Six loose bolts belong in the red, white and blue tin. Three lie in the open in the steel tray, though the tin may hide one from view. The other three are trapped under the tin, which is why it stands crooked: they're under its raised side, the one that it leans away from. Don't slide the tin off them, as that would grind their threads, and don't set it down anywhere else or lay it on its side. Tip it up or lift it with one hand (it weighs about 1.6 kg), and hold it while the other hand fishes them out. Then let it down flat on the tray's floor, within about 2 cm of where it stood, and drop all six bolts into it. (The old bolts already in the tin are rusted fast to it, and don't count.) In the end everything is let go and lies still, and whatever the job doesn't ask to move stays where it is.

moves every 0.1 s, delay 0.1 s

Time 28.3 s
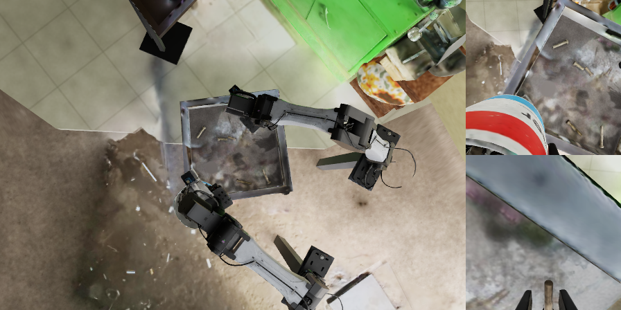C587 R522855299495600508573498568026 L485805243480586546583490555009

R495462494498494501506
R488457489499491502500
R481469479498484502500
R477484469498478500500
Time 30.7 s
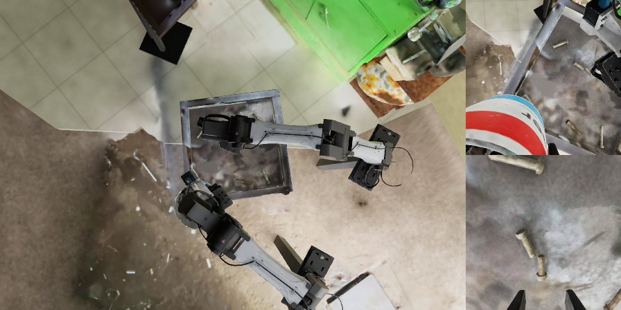C587 R504846282492600505536498593034 L485805243480586546583490555009

R499500497498498500500
R499500497498498500500
R499500497498498501500
R499499497498498501500
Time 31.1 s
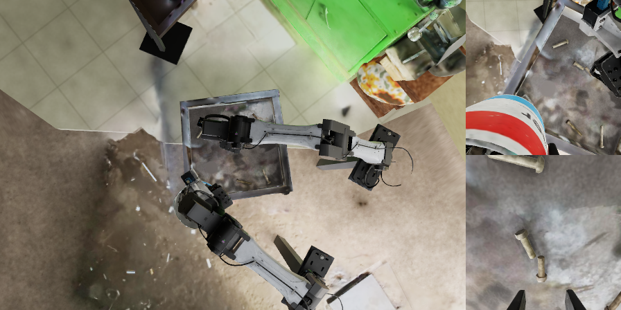C587 R504846282492600505536498593034 L485805243480586546583490555009

R499498497498498501500
R499498497498498501500
R499498497498498501500
R499498497498498501500
R499498497498498501500
R499498497498498501500
R499498498
R500498499
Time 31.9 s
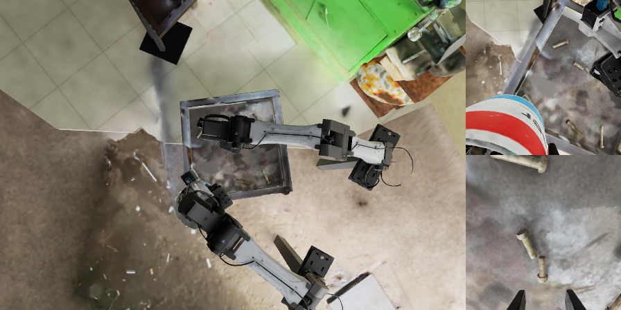C587 R504846282492600504535499594034 L485805243480586546583490555009

R500498499
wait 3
R500498500
R500498500
R500497500
R499497500
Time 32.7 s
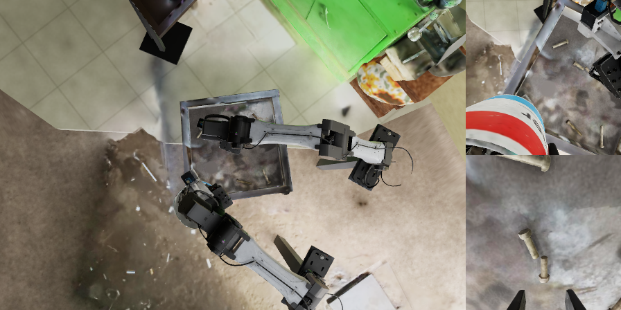C587 R504847282492600504535499594034 L485805243480586546583490555009

R500497500
R495505501500500502500
R491512501500499504500
R491517501500499504500
R493521501500500503500
R495519501
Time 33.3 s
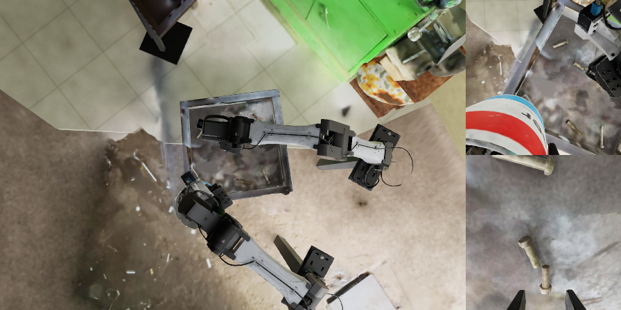C587 R503850282490599504534500594034 L485805243480586546583490555009

R497519501500500501500
R499518501500500499500
R500518501
R502518501500500498500
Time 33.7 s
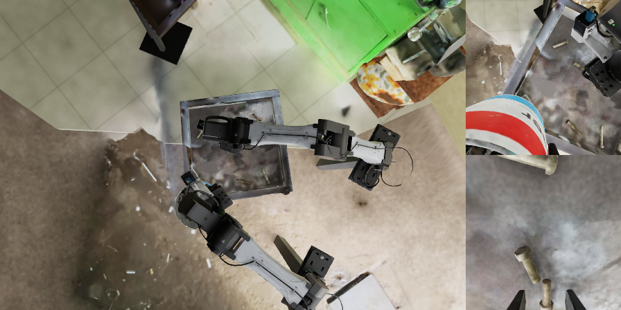C587 R502854282489599504534500594034 L485805243480586546583490555009

R504518500500500497500
R504518500500500497500
R505521500499500496500
R507525500499500495488
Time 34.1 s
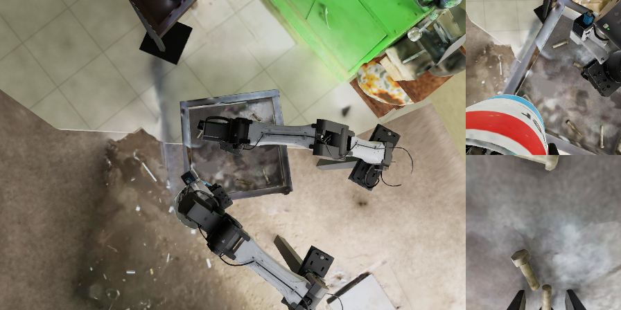C587 R503856281490599504534500594034 L485805243480586546583490555009

R508528499499500494488
R509528500499500494471
R510528500500500493477
R511527500500500493492
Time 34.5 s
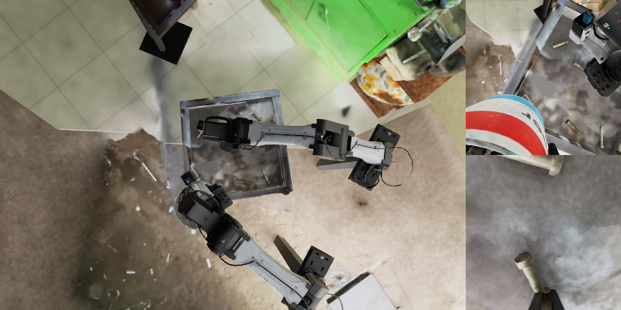C587 R502856281489599503533501594007 L485805243480586546583490555009

R511528500500501493495
R511528500499501493495
R511528500499501493495
R509504500499501495495
R506479500500501496495
R511460498500505497495
R513443495500510498495
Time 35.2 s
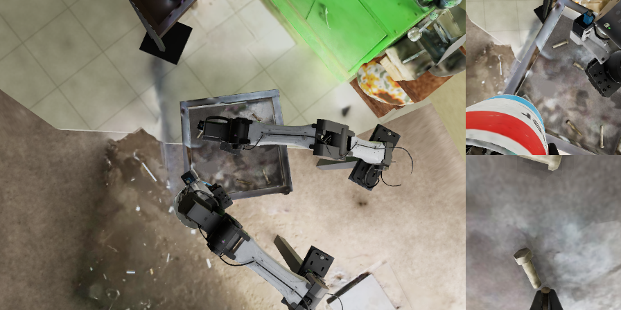C587 R503854281490599503533501594006 L485805243480586546583490555009

R522452491500517499495
R528460488500523500495
R531472487500528500495
R531483488500530499495
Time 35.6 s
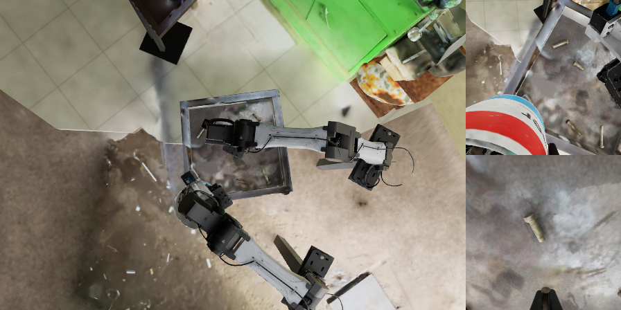C587 R508844278492600503545501589006 L485805243480586546583490555009

R529490490501532500495
R528491491502532500495
R525488491502533502495
R521484491503533504495
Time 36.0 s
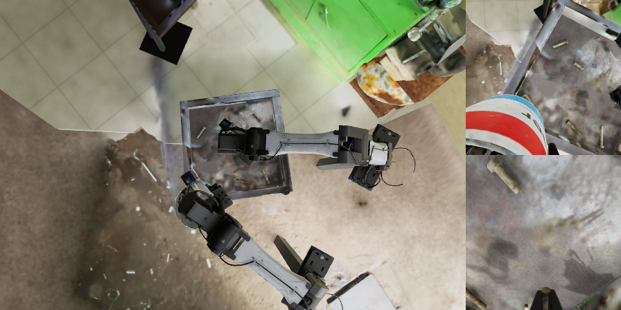C587 R519843272498600503567499574006 L485805243480586546583490555009

R522485492503533505495
R523487492503533504495
R521496493503531504495
R519505495504529504495
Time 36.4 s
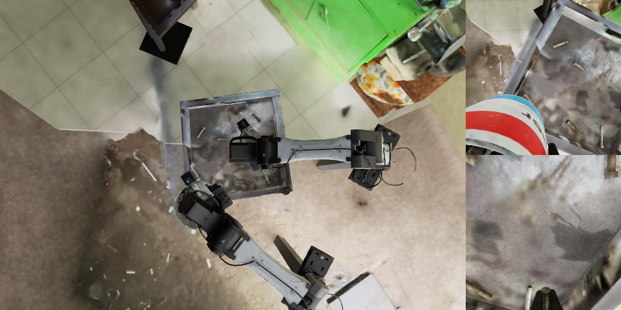C587 R527842268499600505585498553006 L485805243480586546583490555009

R511518499504522504495
R503526503503515504495
R496524505503510505495
R493522506503506505495
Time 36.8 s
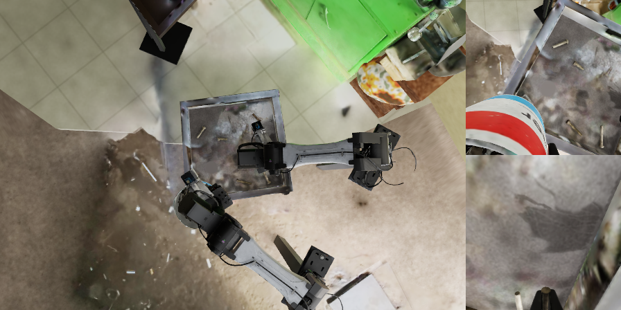C587 R532849266500600506593497537006 L485805243480586546583490555009

R493515506503505504519
R495509506503504502519
R496505506503503501514
R499503506503503500500
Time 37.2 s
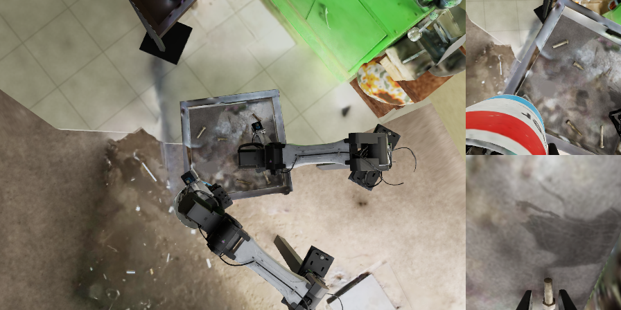C587 R531853266497600506594501534023 L485805243480586546583490555009

R500488506503502499512
R501472506503502499512
R494464508503496500506
R488461510503489501500
